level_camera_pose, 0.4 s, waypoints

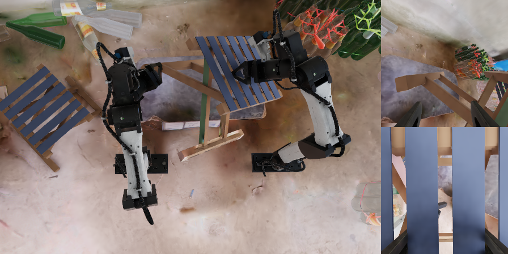R 250 920 368, -64 75 18, 76 56 34, 83. L -37 940 379, 39 51 76, 74 -67 7, 60. Camera 1290, 9 98 20, 100 -9 0
R562730342436575518576556534083 L491735345539551576574433507060

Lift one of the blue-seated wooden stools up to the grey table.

R564730345429568516570569520042 L496729346553523582544410497060
